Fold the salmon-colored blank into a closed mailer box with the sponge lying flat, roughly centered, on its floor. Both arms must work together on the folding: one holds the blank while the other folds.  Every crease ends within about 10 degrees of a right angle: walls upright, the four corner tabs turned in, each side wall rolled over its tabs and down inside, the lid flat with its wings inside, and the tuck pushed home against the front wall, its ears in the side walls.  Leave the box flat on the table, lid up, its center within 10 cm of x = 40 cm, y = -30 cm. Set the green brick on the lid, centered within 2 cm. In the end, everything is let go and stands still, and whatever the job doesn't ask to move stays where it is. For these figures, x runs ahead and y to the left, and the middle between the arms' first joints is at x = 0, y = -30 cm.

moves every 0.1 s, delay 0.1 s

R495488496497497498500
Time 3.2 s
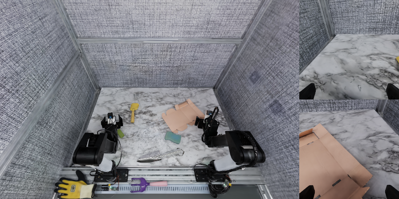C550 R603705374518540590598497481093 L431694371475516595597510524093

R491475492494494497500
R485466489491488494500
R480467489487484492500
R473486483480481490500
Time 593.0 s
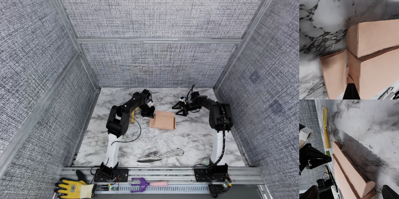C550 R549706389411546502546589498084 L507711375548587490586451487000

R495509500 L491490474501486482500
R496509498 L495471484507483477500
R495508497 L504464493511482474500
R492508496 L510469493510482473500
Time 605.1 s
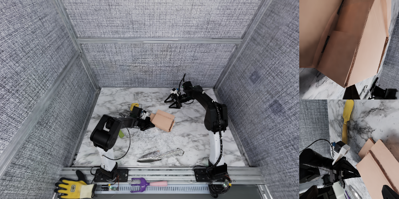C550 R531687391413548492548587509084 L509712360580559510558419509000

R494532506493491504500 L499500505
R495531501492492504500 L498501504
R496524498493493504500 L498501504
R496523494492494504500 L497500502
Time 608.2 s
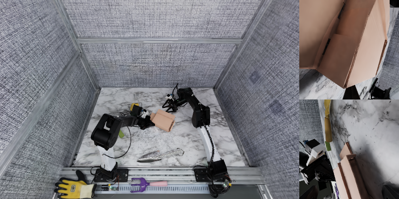C550 R529709394413543475542590510084 L509712361580559509558419509000

R500497501
R500497500
R500497500
R495497497
R489496494500498500500
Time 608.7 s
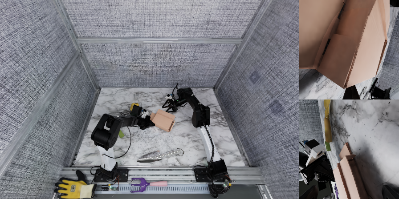C550 R529709394413543475542590511084 L509712361580559509558419509000

R484496492
R481498492501497500500
R482498492500497500500
R484497494500497500500
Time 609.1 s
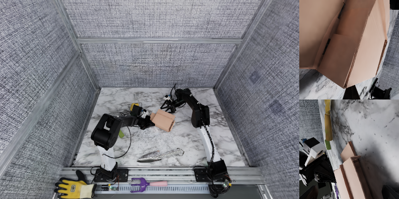C550 R524709391414544472542590512084 L509712361580559509558419509000

R485496494500497500500
R485497495
R490501495
R494503496
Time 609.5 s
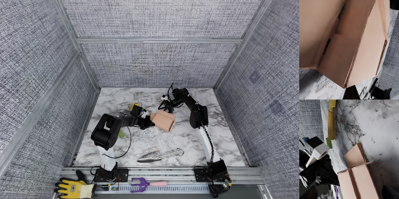C550 R520708389415544470541590515084 L509712361580559509558419509000

R498495498
R499488499
R498480499
R498475499
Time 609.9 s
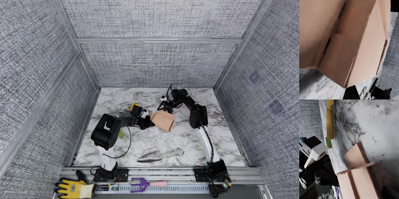C550 R520707389415544470541590514084 L509712361580559509558419509000

R498471499
R498468498
R497467495
R497468492496500499500
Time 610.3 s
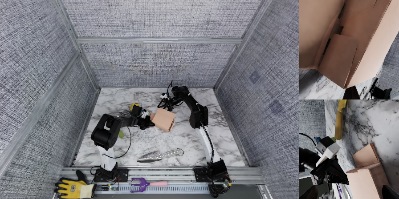C550 R519698390415544472540590517084 L509712361580559509558419509000

R495469487496500499500
R494471484495500498500
R493477480493500498500
R491473479495500498500
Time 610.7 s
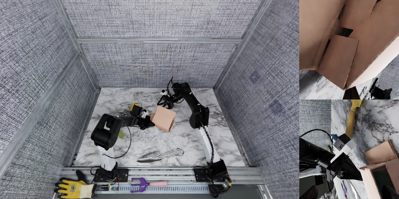C550 R518689386415544471541590516084 L509712361580559509558419509000

R493479485497500499500
R495486494
R497497500
R499503501
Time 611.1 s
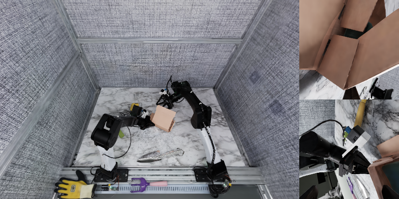C550 R516682382416544469541590515084 L509712361580559509558419509000

R499503502
R499503501
R499503501
R499503501
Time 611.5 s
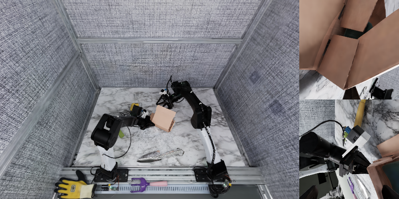C550 R516682382415544470542590514084 L509712361580559509558419509000

R500503501
R500503501
R500503501
R500503501
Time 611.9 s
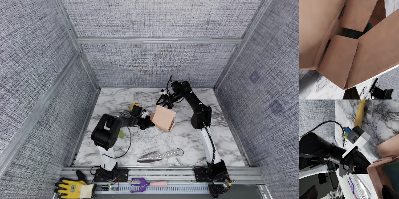C550 R516682383415544470542590514084 L509712361580559509558419509000

R500503500
R500504500
R500505500
R497499496
R494492492
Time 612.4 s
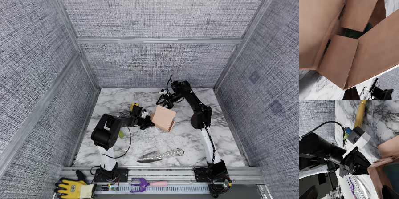C550 R516682383415544470541590514084 L509712361580559509558419509000

R492487486
R490478480
R490467477504500502500
R490461479507501503500
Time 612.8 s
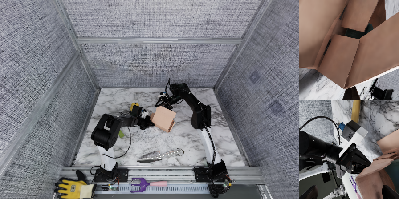C550 R514684377417544466544589508084 L509712361580559509558419510000

R493467486507501503500
R494475489506501503500
R495482490505501502500
R496484488504501502500
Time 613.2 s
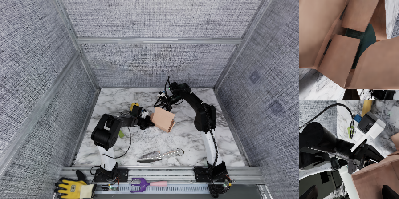C550 R512679373416544468543590510084 L509712361580559509558419510000

R495481490505500502500
R495479491506500502500
R496480491505500502500
R497482489504500502500
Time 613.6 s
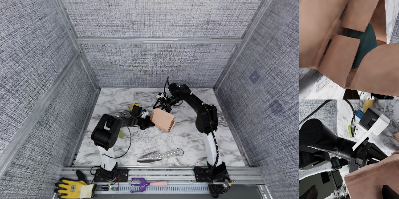C550 R510678371416544468543590510084 L509712361580559509558419510000

R497483488505500502500
R498483490505500502500
R498483493505500502500
R499483496505500502500
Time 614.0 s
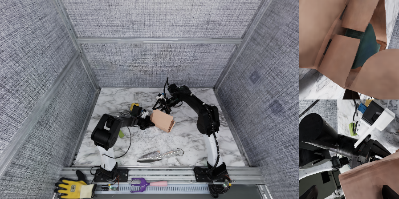C550 R510678368416544468543590510084 L509712361580559509558419510000

R500484497505500502500
R500485496505500502500
R500485496505500502500
R500486497504500502500
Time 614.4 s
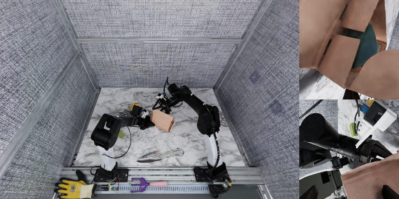C550 R510676368416544469543590511084 L509712361580559509558419510000

R500490498503500501500
R500498500
R500502500
R500503500
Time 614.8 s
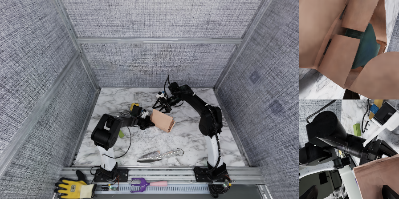C550 R509673368415544470541590514084 L509712361580559509558419510000

R500503500
R500503500
R500503500
R500503500
R500503500
R500502500
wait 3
L501500500500494500500
L501500501500488500500
R494499496 L501500501501483500500
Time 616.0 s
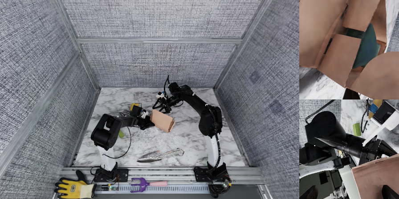C550 R509674367415544470541590513084 L508713360580559512557419513000

R489497492 L503497506502481500500
R489496492 L505496508503485500500
R490491492 L504495510503490500500
R492489494503501501500 L502496510503494500500
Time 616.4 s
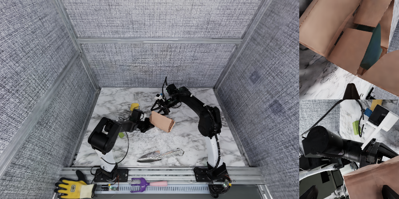C550 R506675364416543468542590511084 L508712360577559522555420522000

R494490495503501501500 L502498507503496500500
R495492496503501501500 L502499505503498501500
R495493497503501500500 L502499504503498501500
R495494497503501500500 L502499502
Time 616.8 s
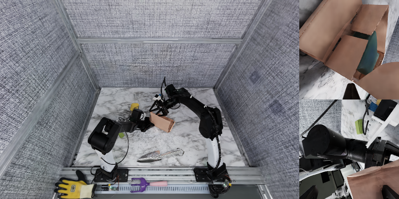C550 R504675362416543468542590511084 L508712362577559526555419522000

R495494496504501500500 L502499501
R495494496504501500500
R497494499504501500500
R499493502504501501500
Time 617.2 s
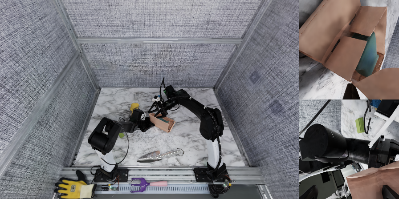C550 R502675360416543468542590511084 L509712362576559527555419522000

R501493503504501501500
R501494503503501500500
R502493502503501500500
R502493502503501500500
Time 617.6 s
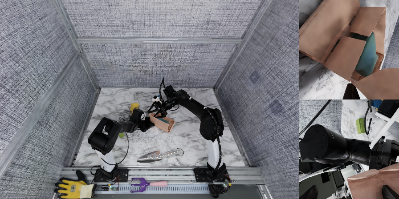C550 R502675360416543468542590511084 L509712362576559527555419522000

R501493502503501500500
R501494502
R501498502
R500500502
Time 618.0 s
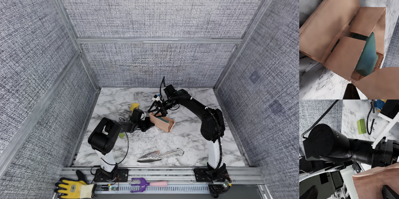C550 R502673360416544469542590513084 L509712362576559527555419521000

R500500502
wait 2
L500500500502501493500
L500500500504501487500
L501500500504501488500
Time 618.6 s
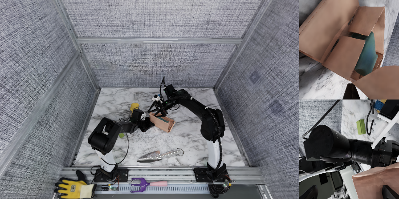C550 R502673360416544470542590513084 L509712361578556528552417519000

L502499503502501491500
R498500499 L501499506501500494500
R497501497 L499502505500500496500
R496502494 L498506503
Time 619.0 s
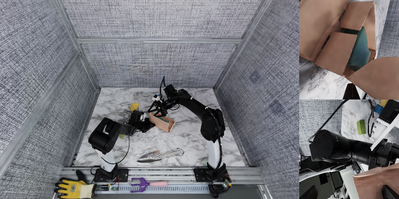C550 R502673361415544470542590513084 L510710361582548529546412515000

R495503491 L497508502497500499500
R496504490 L497508501497499500500
R497503492 L498504500
R501502498
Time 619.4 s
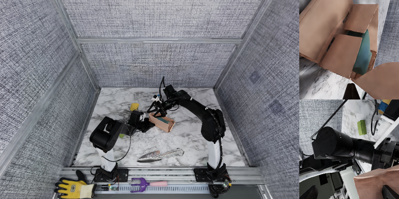C550 R501673360415544470542590514084 L510712362583548529545413517000

R504501500
R505501501
R506500503
R506501504
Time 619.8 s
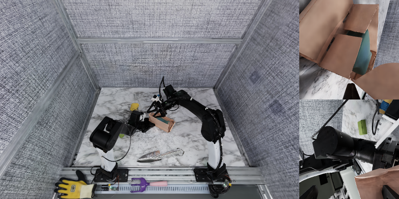C550 R501672360415544470542590514084 L510712362583548529545412517000

R507503506
R506508504
R504512502497499499500
R502515500496499499500
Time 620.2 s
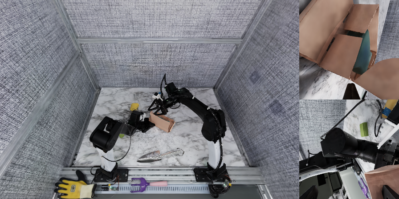C550 R502669361415544472541590517084 L510712362583548529545412518000

R501516499496499499500
R501516499495499498500
R501516499495499498500
R501515499495499499500
R501510499497499499500
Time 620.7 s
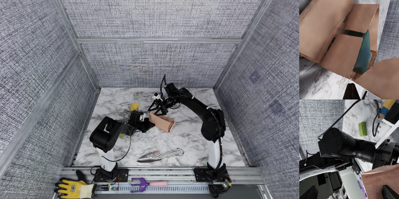C550 R503672362415545471542590515084 L510712361583548529545412518000

R500504498
R500500497
R499500498
hold
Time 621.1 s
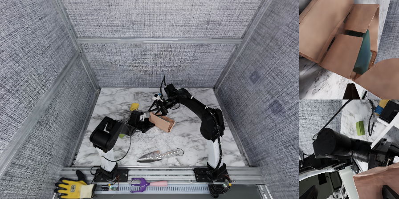C550 R503673362416545470542589515084 L510712361583548529545412518000

hold
L497500502
L495500504
L493499505
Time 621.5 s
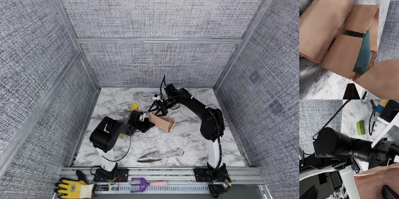C550 R503673361416544470542590514084 L509712362582549530545413518000

L493499505
L498497505
L502496505501503499500
R498500497 L505495504502504499500
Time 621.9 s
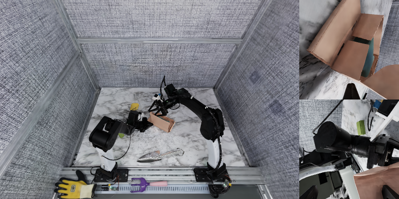C550 R503673361416544470542590514084 L506713363581550530545413521000

R495499493 L505494504502503499500
R494498487 L504493504503503499500
R492494483 L504493504503503499500
R490489481503501502500 L504493504503503499500
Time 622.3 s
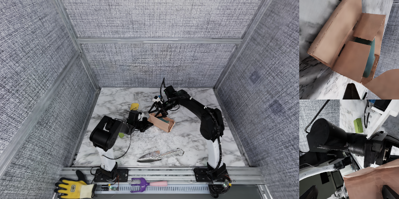C550 R502678359417545467544589509084 L506713363582550529545413521000

R489482483506501503500 L504493504503502499500
R492478492508501504500 L503494503
R494479499508502504500 L502496501
R500479508507502503500 L502497501
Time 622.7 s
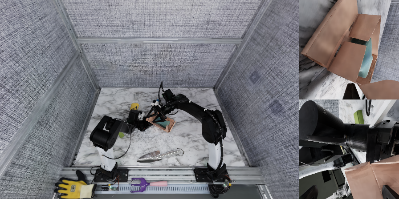C550 R500678354416544467543590509084 L507712364583549529545413518000

R504479511506502502500 L501497501
R506477513506501502500 L501498500
R504479511506501502500
R505485510505500501500
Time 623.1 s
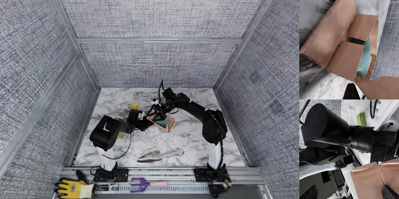C550 R501674356416543468542590511084 L507712364583548529545412518000

R505492509503500500500
R504492510503500500500
R505492511503500501500
R505492510503500501500
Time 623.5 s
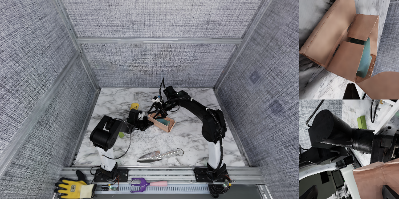C550 R502673358416544468543590512084 L507712364583548529545412518000

R504492508503500501500
R502492505503500501500
R500492503503500501500
R500492503503500501500
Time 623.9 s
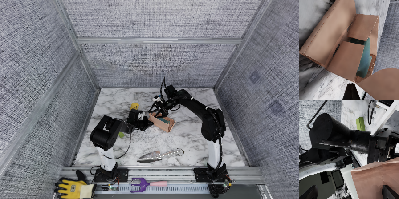C550 R503673359416544469543590511084 L507712364583548529545412518000

R499492504503500501500
R499492503503500501500
R499493503503500501500
R500497502
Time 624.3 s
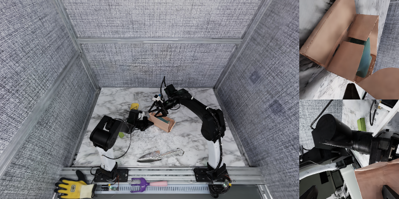C550 R503672360416544469542590513084 L507712364583548529545412518000

R501498502
R501498501
R501499501
hold
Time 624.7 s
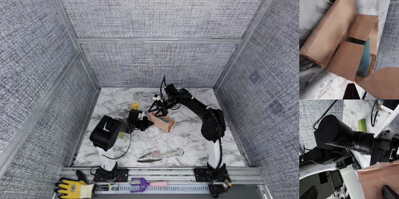C550 R503671360415544469542590514084 L507712364583548529545412518000

hold
R503500505
R506500510
R507500513
R506503508
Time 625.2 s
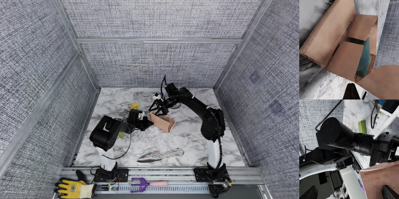C550 R504670363415544471541590515084 L507711364583548529545412518000

R505505504
R504504502
R503503505
R505503506
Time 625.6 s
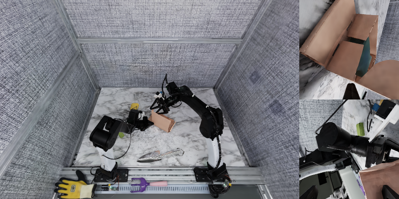C550 R506671365415545471542590515084 L507712364583548529545412518000

R505503506
R504503503
R502503500
R500502497
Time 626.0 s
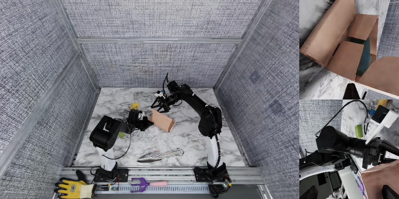C550 R507671367415545471542589515084 L507712364583548529545412518000

R499502498
R499502498
R499501498
R499502499
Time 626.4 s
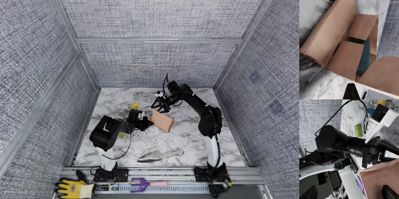C550 R507671367416545471542589515084 L507712364583548529545412518000

R499501499
hold
hold
R499498499
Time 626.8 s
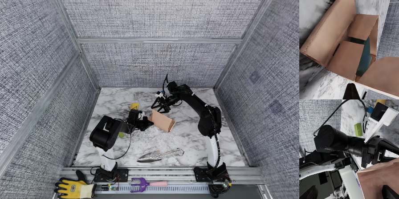C550 R507672367416544470542590514084 L507712364583548529545412518000

hold
R501499502
R503499504
R503500506
R504502506
R504503504
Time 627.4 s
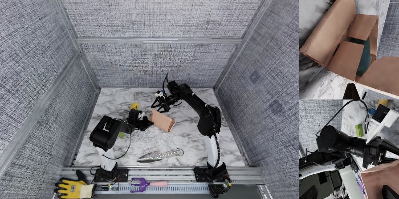C550 R507671368415544470541590515084 L507712364583548529545412518000

R504503502
R502502500
R501502500
R501502500
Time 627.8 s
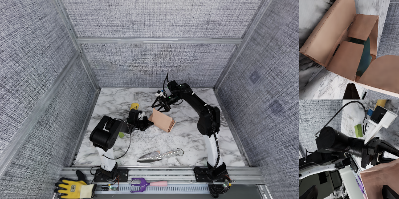C550 R508671369416544470542590514084 L507712364583548529545412518000

R501502500
R501502501
R501502500
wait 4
R504500493499499500500
R508499485499498500500
R514498478499497500500
R518491473501497501500
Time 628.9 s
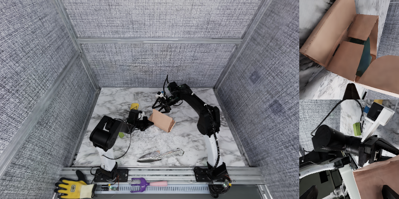C550 R510676366417544467543590511084 L507712364583548529545412518000

R521481474504496502500
R522476475506496503500
R515479483506497503500 L489490498498500501500
R509485486503498502500 L479479496496500501500
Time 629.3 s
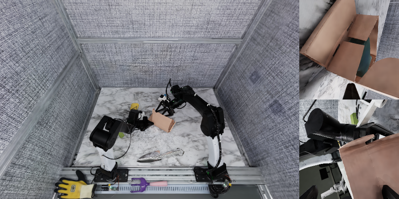C550 R516674361417544465542590513084 L507711364583548529545412518000

R504487491503498502500 L476476494495500502500
R502487492502499502500 L475475495488500504500
R502487493 L479478495480500506500
R501487494 L479477497475500507500
